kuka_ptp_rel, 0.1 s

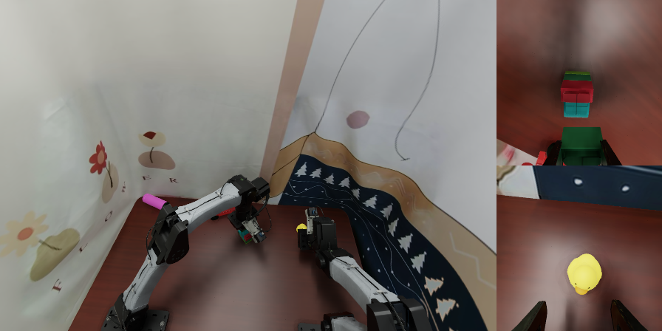R joints 10 71 27 -1 1 1, 322 -258 76, 71 10 -70, 14 -99 0, 55. L joints -45 133 125 -81 0 93, 319 -10 94, 1 1 -100, -67 74 0, 30. Camera -94 -54 865, 69 5 -72, 7 -100 1

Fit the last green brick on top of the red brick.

R: PTP_REL {A1 -0.05, A2 0.10, A3 -0.01, A4 0.13, A5 -0.03, A6 -0.03}
R: GRIP(55.6)
L: PTP_REL {A1 -0.21, A2 0.38, A3 0.22, A4 0.07, A5 0.19, A6 -0.12}
L: GRIP(17.5)
